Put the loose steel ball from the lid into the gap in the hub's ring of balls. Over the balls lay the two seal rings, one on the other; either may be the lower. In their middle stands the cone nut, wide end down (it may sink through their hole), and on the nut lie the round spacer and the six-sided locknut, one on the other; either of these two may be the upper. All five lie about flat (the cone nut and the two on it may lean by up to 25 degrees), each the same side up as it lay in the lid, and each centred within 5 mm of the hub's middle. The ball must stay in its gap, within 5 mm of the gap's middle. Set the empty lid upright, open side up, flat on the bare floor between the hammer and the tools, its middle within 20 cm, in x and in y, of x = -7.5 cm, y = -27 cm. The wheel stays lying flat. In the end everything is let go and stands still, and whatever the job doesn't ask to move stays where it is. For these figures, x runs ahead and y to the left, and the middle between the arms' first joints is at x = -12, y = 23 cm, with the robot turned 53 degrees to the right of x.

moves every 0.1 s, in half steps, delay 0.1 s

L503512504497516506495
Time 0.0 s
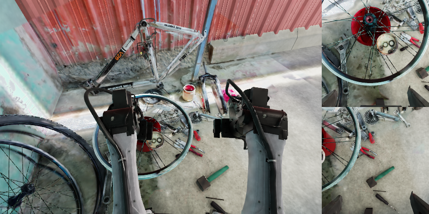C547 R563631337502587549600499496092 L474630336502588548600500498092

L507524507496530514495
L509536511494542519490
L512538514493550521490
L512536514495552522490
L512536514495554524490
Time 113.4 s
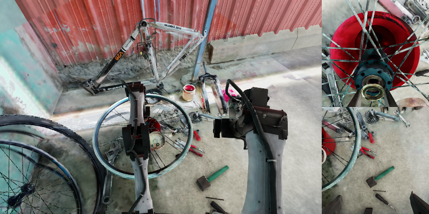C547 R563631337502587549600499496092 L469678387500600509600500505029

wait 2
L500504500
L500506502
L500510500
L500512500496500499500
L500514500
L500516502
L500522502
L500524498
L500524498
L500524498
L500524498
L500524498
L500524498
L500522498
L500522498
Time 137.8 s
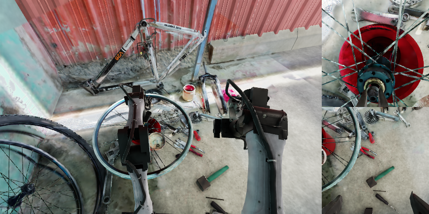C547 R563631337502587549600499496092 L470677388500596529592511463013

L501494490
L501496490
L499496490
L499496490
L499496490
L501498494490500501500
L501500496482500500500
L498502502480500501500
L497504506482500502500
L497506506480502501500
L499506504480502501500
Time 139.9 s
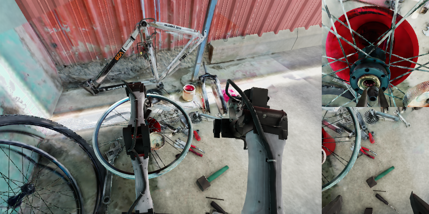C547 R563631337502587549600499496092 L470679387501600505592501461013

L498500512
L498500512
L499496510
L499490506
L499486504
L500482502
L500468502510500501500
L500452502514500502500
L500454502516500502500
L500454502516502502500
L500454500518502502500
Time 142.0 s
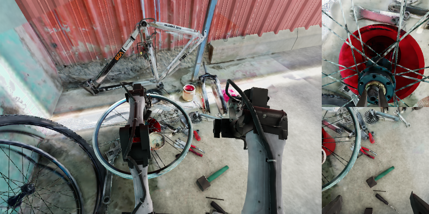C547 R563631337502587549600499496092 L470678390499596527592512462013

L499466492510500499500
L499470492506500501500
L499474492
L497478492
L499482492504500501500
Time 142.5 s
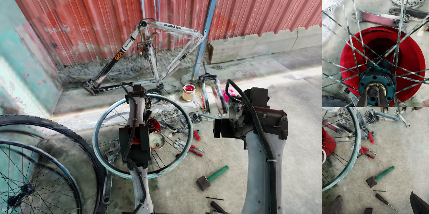C547 R563631337502587549600499496092 L470678390499596528592512462013

L499482492
L499480492
L499480492
L499480492
L499480492
L499480492
L499480492
L499482494
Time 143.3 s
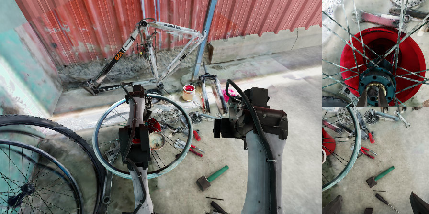C547 R563631337502587549600499496092 L470678390499596529592513462013

L499480496
L498480498
L498482498
L500484500
L500490500
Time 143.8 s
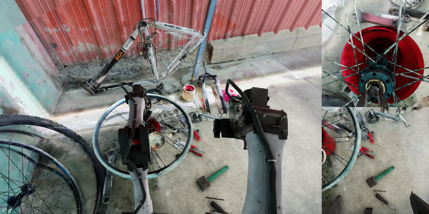C547 R563631337502587549600499496092 L470676389499595530592513462013

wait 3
L500502502
L501506504498500500500
L501508504
L501512506
L501510508
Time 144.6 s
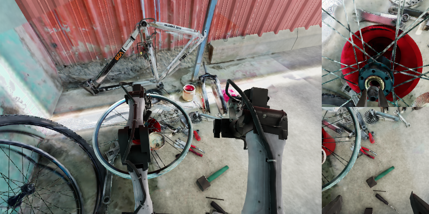C547 R563631337502587549600499496092 L470676389499596529592513462013

L501510508
L499510508
L499510508
L501510508
L499510508
L499510508
L501510508
L499510506
L499510506
L499510504
L499506504
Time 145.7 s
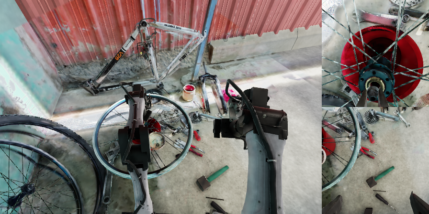C547 R563631337502587549600499496092 L470677389499596529592512462013

hold
L500496502
L500498502
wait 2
L502500500
L504502501
L504502501
L504502499
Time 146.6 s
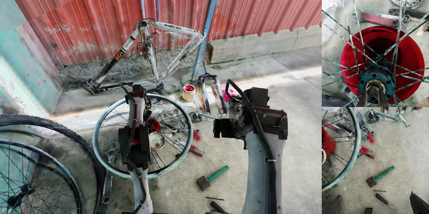C547 R563631337502587549600499496092 L470677390499596529592513462013

L504502499
L504502499
L504502499
L502502498
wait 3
L500504498
L500504498
L501506496496500499500
L501506496
L501508496
L501506496
L501504496
L501504496
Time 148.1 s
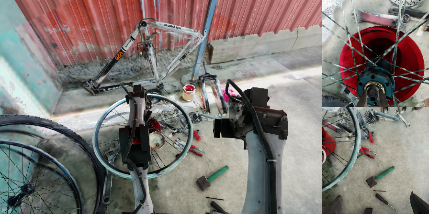C547 R563631337502587549600499496092 L470678390499596528592512462013

L501504496
L501504496
L501504496
L501502496
L501502496
L501502496
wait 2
L500502498
L500504498
L501504496498500500500
L501504496
L501504496
L501506496496500499500
L501506496
L500504498
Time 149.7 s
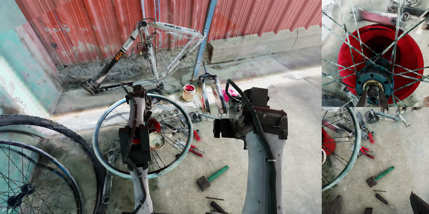C547 R563631337502587549600499496092 L470678389499596527592512462013

hold
hold
L500502502
L500502502498500500500
L500500502496500499500
L499496504
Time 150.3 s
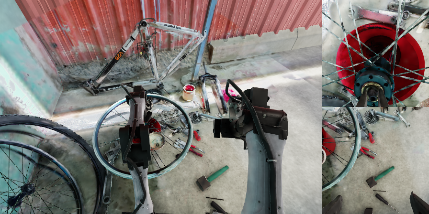C547 R563631337502587549600499496092 L470679389499597525592511461013

L499496504496500499500
L499496504
L499496504496500499500
L499496504
L499496504496500499500
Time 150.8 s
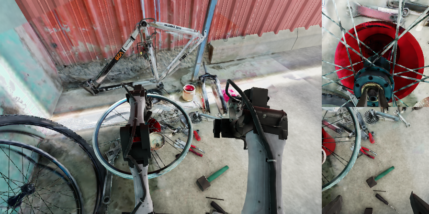C547 R563631337502587549600499496092 L470680389499598521592509461013

L499496504
L499496504498500500500
L499496504
L499496504498500500500
L499496504
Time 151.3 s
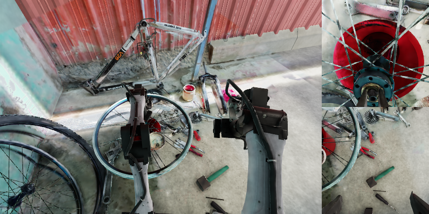C547 R563631337502587549600499496092 L470680389500598518592508461013

L499496504498500500500
L499496504
L499498504
hold
hold
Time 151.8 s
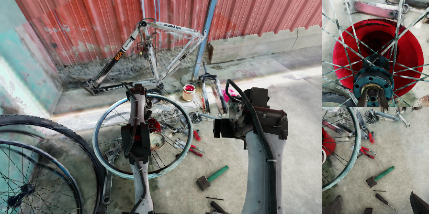C547 R563631337502587549600499496092 L470680389500599517592507461013

hold
hold
hold
hold
L500500500496500499500
hold
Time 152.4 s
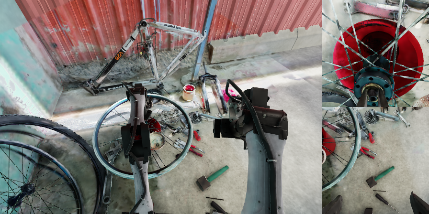C547 R563631337502587549600499496092 L470680389500599516592506461013

L500500502496500499500
hold
L500498502496500499500
hold
L500500502496500501500
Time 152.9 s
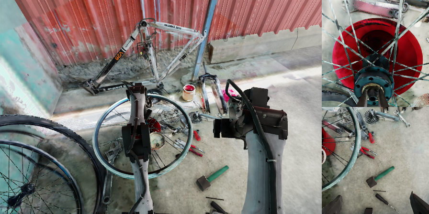C547 R563631337502587549600499496092 L470680389500599513592505461013

hold
hold
hold
hold
hold
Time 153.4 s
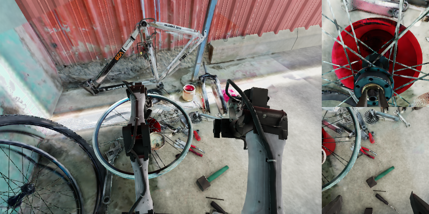C547 R563631337502587549600499496092 L470680390500599512592505460013

hold
hold
hold
L500500500498500498513
L500500500498500498513
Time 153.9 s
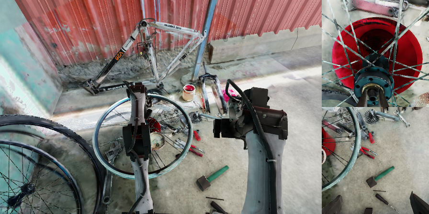C547 R563631337502587549600499496092 L471679390500599512592505460018

L500502502500500500507
hold
L501502496
L501502496
L501496496
L499492496500500500500
L500486500504500501500
L500482502
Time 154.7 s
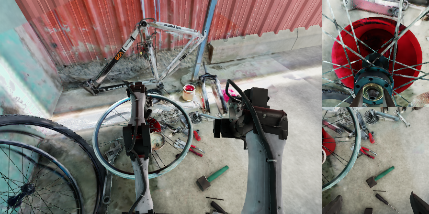C547 R563631337502587549600499496092 L471680390500599511592505460025

L500482500
L500482500
L498482500
L500482500
L500482500
L500482500
L500482500
L500482502
L500484500
L500484502
L500486500
L500492500
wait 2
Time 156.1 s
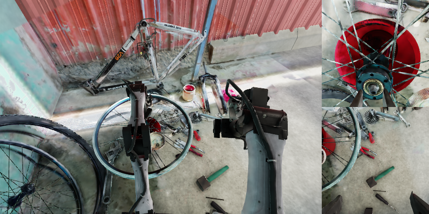C547 R563631337502587549600499496092 L471677390500599513592506460025

hold
L498502500500500500495
L496504498498500500495
L495504493496500499495
L495504493498500500495
L492504497498500500495
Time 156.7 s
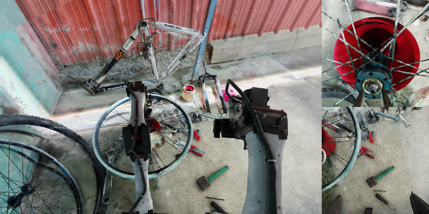C547 R563631337502587549600499496092 L471677389500599512592505460018

L491506493496500499495
L493506495498500500495
L494504499498500500495
L495506495498500500495
L494504499500500500495
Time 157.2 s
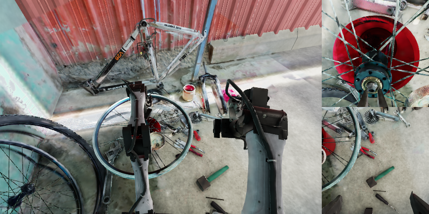C547 R563631337502587549600499496092 L471677388500599511592504460008

L494506499498500500495
L494508499498500500495
L494506499
L496506499
L496506499
L496506499500500500508
L496506499
L498506498
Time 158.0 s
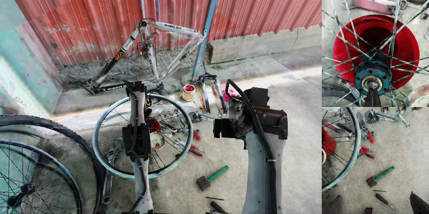C547 R563631337502587549600499496092 L470677388500599511592505461000

L499504496
hold
hold
L500494500
L500494500
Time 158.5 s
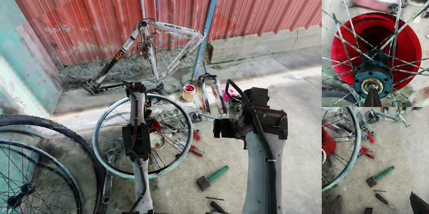C547 R563631337502587549600499496092 L470679388500599510592504460000

L500494500
L500494500
L500496500
hold
hold
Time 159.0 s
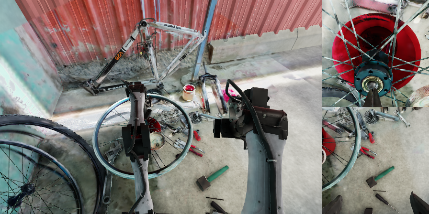C547 R563631337502587549600499496092 L470678388500599511592505460000

hold
L500504502
L500506502498500500500
L500508502
L500508502
L499510504
L499512504
L501512506
L501514506
L501514506
L501514506
L501514506
L501514506
L501514506
L501514506
L501516504
L500516502
L500514500
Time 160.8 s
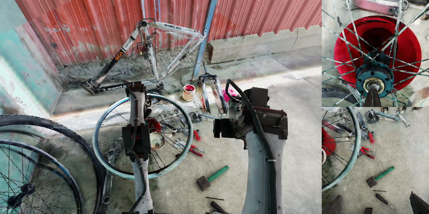C547 R563631337502587549600499496092 L470679389500599511592505461000

L500506498
L500506498
L500506498
L500506498
L500506498
L500506498
L500506498
L500506498
L500504498
L500504498
L500504498
L500504500
L500504498
L500504498
L500504498
L500504498
L500504498
L502506500
L500506500
L500506502
L502506502
L501506504
L501506504
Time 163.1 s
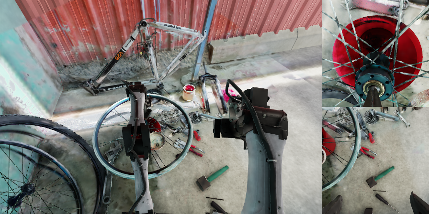C547 R563631337502587549600499496092 L470679389500599511592504460000

L500508502
L500506502
L502506502
L502508502
L500506502
L500506502
L500506502
L500500502502500500500
L500492500
L500488500504500501500
L500482500
L500476502506500501525
L499472504510500501525
L501472504508502499513
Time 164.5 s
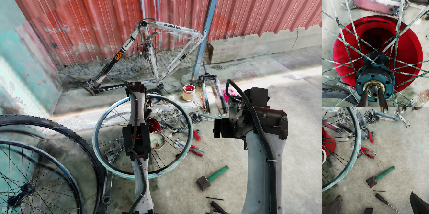C547 R563631337502587549600499496092 L470679389500599511592505461024

L502472502508502499500
L501468504510500499500
L501468504510500499500
L501468504510500499500
L501466504510500499500
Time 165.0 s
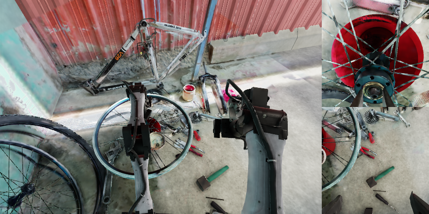C547 R563631337502587549600499496092 L470680389500599511592504460024

L502466502508500499500
L502466502508500501500
L502468502508500501500
L500470502508500501500
L500480502
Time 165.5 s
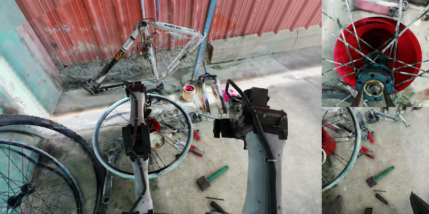C547 R563631337502587549600499496092 L470676389500599514592506460024

L500494502
L500506502
L500508502
L500508502
L500508502
L500508502
L500508502
L500508500
L500508500
L500508498
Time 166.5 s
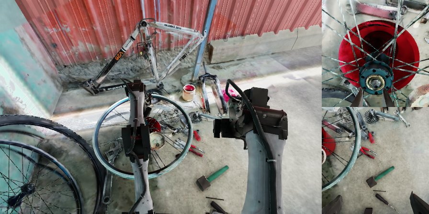C547 R563631337502587549600499496092 L470675390500599516592507460024

L500508498
L500508498
L500508498
L500508498
L500508498
L500506498
L500506498
L500506500
L500504500
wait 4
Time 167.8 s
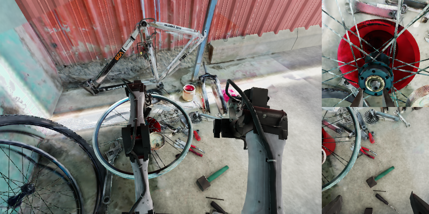C547 R563631337502587549600499496092 L470676389500599514592506460024

hold
L500496500
L500496500
L500492500
L500488500
L500478502504500501500
L499470504508500501500
L500468502508500501500
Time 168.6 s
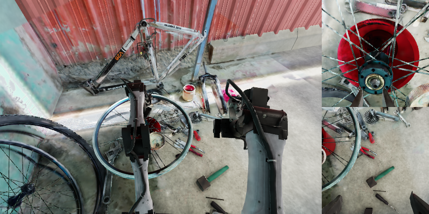C547 R563631337502587549600499496092 L470675389500599515592506460024

L500460502508500501500
L504452497510498501500
L509448495510498501500
L526454469506496503500
L543450449506492503500
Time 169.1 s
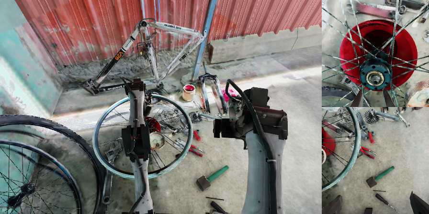C547 R563631337502587549600499496092 L470673388500599514592506461024

L555448434505490505500
L561448431505490507500
L557466429505488507500
L549482430505486507500
L544496427505486507500
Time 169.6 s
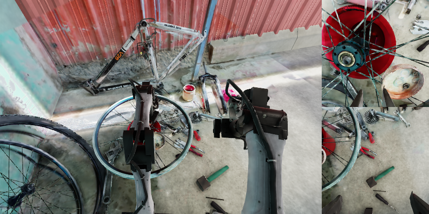C547 R563631337502587549600499496092 L482670374498599512593506463024

L541502429505486507500
L539506428507486507500
L539510428507486507500
L530516439507486507500
L522520452509488505500
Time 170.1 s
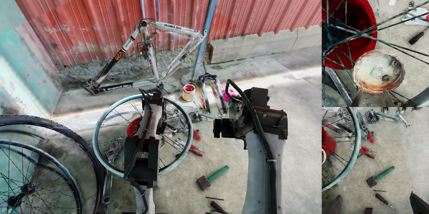C547 R563631337502587549600499496092 L491676361495599512594509467024

L510512469510490503500
L505512474510492503500
L504510484512494503500
L504510482510496503500
L504504484508496503500
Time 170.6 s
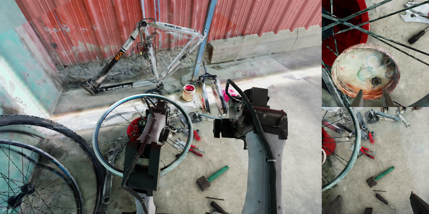C547 R563631337502587549600499496092 L493683358494599514595510470024

L502500488506496503500
L501498492506496503500
L501500494506498503500
L501498492506498503500
L501502492504498502500
